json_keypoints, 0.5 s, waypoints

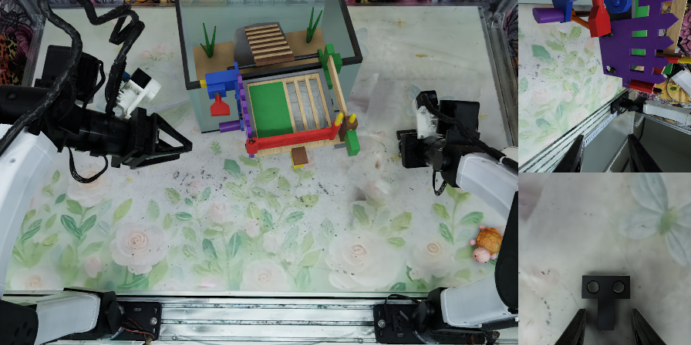R 367 -316 15, 51 5 -86, 10 -100 0, 43. L 260 146 238, 5 -79 -61, -2 -61 79, 41. Camera -1 3 844, 34 2 -94, 1 -100 -2
{"right": {"points": [306.3, -321.9, 118.5, 364.5, -284.7, 15.5, 370.5, -347.0, 15.4]}, "left": {"points": [253.1, 240.3, 311.1, 259.1, 126.9, 261.7, 260.3, 164.5, 213.4]}}

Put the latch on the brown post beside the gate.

{"right": {"points": [307.8, -321.5, 118.2, 367.8, -305.4, 15.0, 369.8, -325.3, 15.0]}, "left": {"points": [252.6, 239.9, 310.9, 258.9, 126.8, 261.1, 259.5, 164.2, 213.2]}}
